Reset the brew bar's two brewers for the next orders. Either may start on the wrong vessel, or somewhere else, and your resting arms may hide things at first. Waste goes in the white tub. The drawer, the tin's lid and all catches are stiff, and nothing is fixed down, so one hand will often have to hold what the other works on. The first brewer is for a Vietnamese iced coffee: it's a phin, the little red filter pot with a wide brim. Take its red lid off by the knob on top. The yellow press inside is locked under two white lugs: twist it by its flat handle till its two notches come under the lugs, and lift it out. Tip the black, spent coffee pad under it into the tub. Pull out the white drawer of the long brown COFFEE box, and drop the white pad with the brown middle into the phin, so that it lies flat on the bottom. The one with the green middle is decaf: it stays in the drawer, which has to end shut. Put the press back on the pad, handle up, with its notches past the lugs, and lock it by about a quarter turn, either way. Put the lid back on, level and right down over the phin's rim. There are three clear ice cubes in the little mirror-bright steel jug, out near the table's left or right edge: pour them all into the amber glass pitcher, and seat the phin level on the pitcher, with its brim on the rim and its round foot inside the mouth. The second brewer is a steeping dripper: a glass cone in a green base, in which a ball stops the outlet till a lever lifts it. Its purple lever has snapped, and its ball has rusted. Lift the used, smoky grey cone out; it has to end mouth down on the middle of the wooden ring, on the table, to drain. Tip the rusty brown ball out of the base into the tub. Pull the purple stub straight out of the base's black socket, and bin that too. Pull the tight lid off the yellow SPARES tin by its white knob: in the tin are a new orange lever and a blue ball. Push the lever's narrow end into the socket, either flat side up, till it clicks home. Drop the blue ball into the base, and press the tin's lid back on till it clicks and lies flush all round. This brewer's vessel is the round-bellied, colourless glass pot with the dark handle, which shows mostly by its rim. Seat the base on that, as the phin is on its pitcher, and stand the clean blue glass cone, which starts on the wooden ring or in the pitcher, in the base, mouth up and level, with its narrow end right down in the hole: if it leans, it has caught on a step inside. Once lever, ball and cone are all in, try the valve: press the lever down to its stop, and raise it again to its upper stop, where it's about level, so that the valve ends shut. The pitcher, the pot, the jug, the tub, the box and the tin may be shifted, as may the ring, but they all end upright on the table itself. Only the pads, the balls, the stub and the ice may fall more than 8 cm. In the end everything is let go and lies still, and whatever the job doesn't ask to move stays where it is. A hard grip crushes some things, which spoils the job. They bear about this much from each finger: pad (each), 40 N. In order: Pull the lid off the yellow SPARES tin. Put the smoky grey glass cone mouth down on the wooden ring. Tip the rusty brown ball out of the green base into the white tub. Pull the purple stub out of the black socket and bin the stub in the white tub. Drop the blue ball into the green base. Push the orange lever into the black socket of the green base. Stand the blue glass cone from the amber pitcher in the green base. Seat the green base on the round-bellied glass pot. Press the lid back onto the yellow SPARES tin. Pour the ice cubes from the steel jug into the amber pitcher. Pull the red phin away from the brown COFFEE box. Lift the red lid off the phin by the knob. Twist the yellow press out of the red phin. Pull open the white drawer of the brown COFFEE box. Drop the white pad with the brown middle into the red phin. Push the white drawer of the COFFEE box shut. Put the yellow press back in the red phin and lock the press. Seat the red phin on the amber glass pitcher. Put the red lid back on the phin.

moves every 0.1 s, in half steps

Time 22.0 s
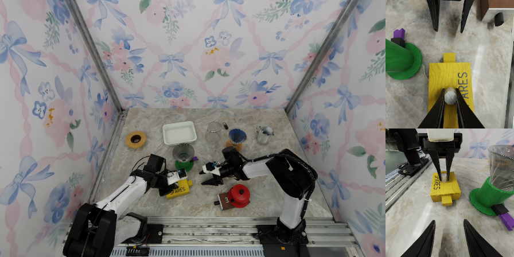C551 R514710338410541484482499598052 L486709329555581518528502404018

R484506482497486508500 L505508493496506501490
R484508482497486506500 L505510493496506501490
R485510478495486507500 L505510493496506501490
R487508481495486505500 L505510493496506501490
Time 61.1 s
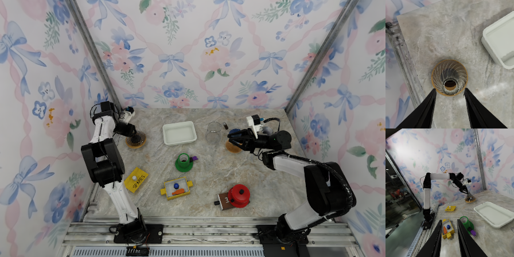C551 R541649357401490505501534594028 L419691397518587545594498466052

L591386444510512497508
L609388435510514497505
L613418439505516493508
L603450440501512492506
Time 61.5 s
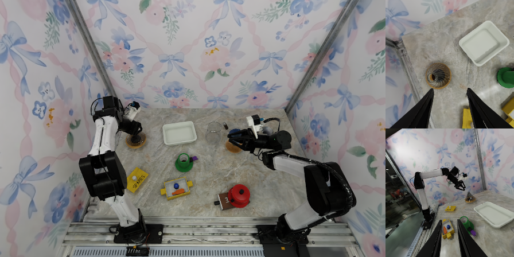C551 R541649357401490505501534594028 L433674389521584551591502458061

L586472444497508492500
L584482445499506492506
L586480446501508494506
L586480448505508493500
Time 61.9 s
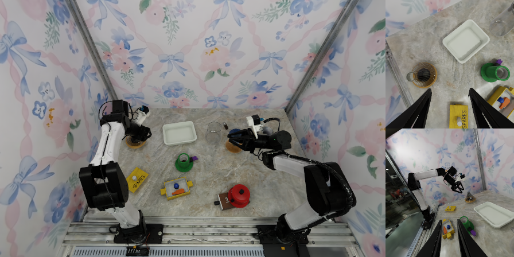C551 R541649357401490505501534594028 L446673380527584547588499452068

L585480457509506495506
L582486461509506495506
L580490463509504495500
L574496466510504497506
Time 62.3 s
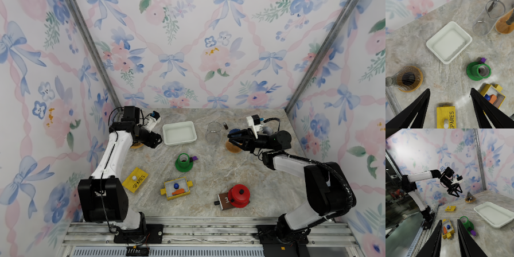C551 R541649357401490505501534594028 L460673372533582547584497446074

L572504466512502496506
L567508471512502498500
L561520476512500498500
L558530482514500498500
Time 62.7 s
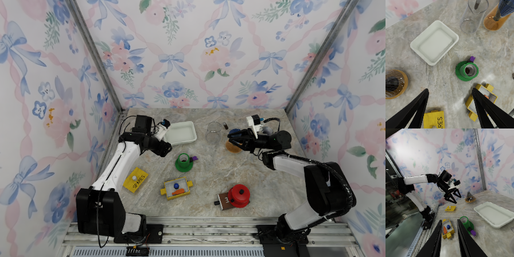C551 R541649357401490505501534594028 L472678365536581546581497441078

L551534487512498498500
L549538490514498496500
L546538496516498496500
L544538496516498496500
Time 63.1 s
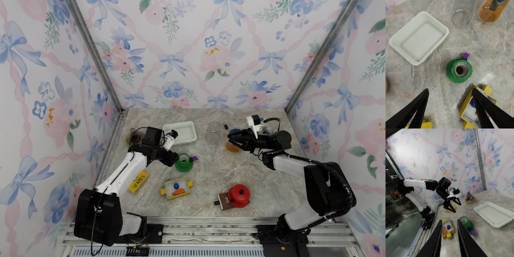C551 R541649357401490505501534594028 L480689359539581544579496438078

L533518506516496498500
L530508510516496496500
L526504513516494496500
L525510507514496496500
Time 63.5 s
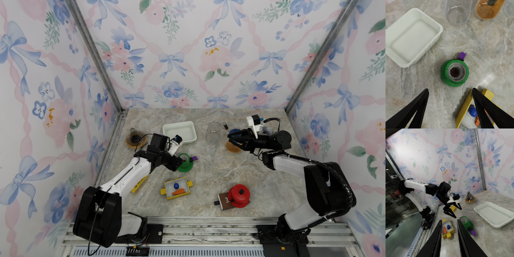C551 R541649357401490505501534594028 L484695358540579546578497437078

L523508505512496498500
L519504508512496498500
L515498510512496498500
L513500508510496497500
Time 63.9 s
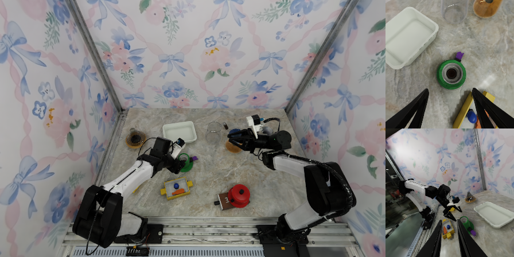C551 R541649357401490505501534594028 L487698357540578547577498436078

L513502508508496497500
L515504506508496499500
L515504504508496499500
L511502507506496499500
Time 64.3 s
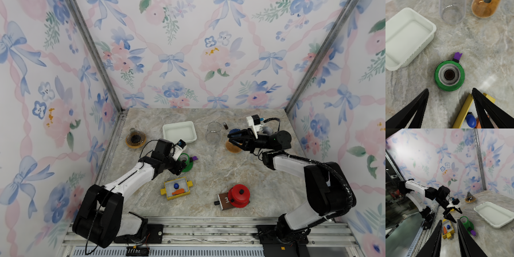C551 R541649357401490505501534594028 L488699356541577548577499436078

L505498509504494499500
L504494512504494499500
L503494510504496499500
L505494509504496499500
L505494509504496499500
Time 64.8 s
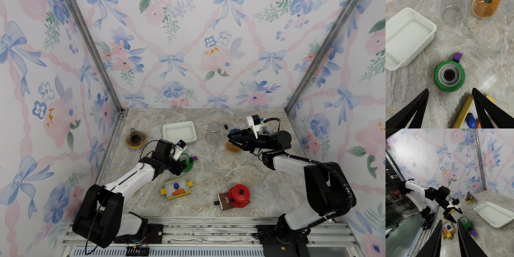C551 R541649357401490505501534594028 L488699356541577549577499437078

L505496507
L503496506
L501496506
L501498504
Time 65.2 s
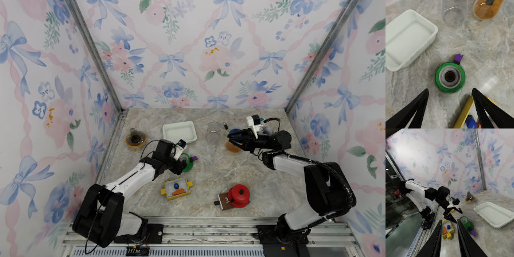C551 R541649357401490505501534594028 L489699357540577550578500438078

hold
hold
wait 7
L509512511502498500500
L516522518502496500500
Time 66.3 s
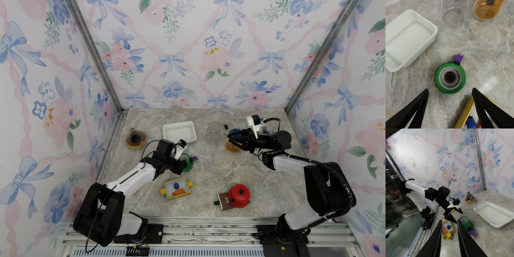C551 R541649357401490505501534594028 L490700358540577550578500438078

L517524520502494500500
L513522521502492498500
L509516521504492497500
L507516521502492498500
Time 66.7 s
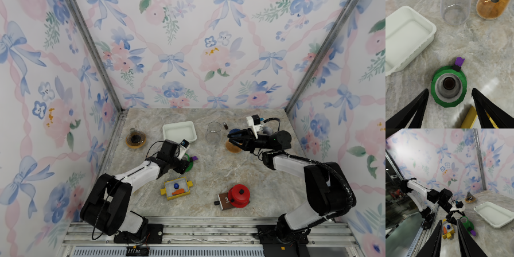C551 R541649357401490505501534594028 L492704360539577551579500439078

L506514515502494500500
L506512513
L506508513
L506510515
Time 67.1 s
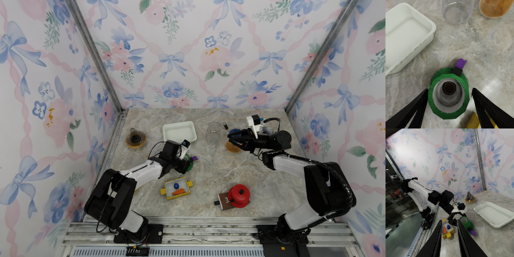C551 R541649357401490505501534594028 L493707362539577551580500440078

L506510515
L504506512
L503498510
L501494510
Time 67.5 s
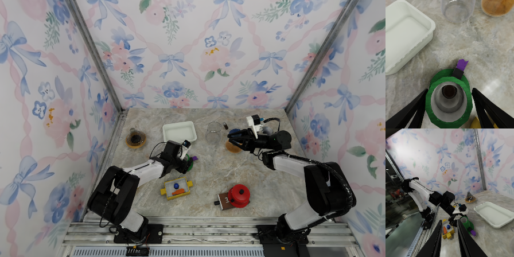C551 R541649357401490505501534594028 L494708363538577551580500440078

L501494508
L501496506
L499496506
L499498504
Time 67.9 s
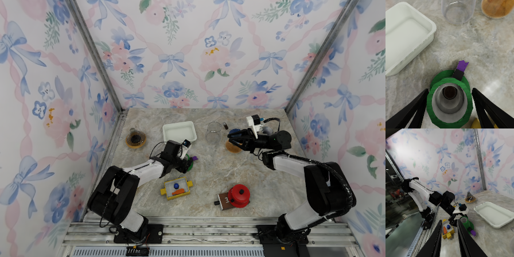C551 R541649357401490505501534594028 L494708363538576552581500441078

hold
L498500502500500500460
L498500500500500500460
L500500500500500500460
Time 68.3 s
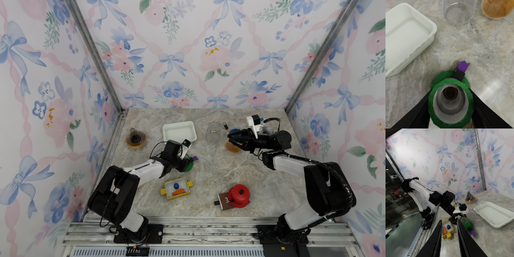C551 R541649357401490505501534594028 L494708364538576552581500441058

L500500500500500500460
L500500500500500500460
L500500500500500500460
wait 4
L500470500
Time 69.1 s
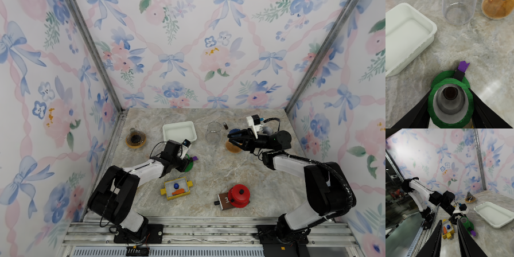C551 R541649357401490505501534594028 L494708364538576552581500441058

L500442498
L495414509503504504490
L490392517505506507490
L481392537508514517490
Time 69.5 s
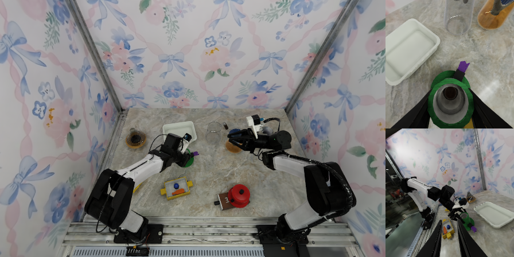C551 R541649357401490505501534594028 L495696367538576553580502440058

L468408549508520529490
L455440556507524537490
L453472559504528544490
L464504531499524536490
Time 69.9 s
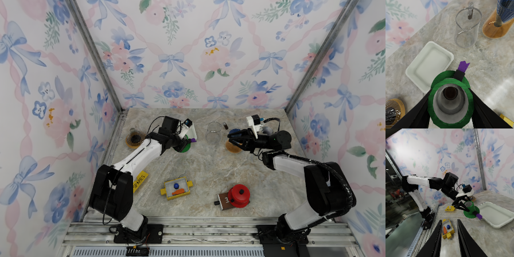C551 R541649357401490505501534594028 L491684379533577555573517434058

L464508535499526538490
L464502545503528540490
L469492544506522531490
L464490551510524533490
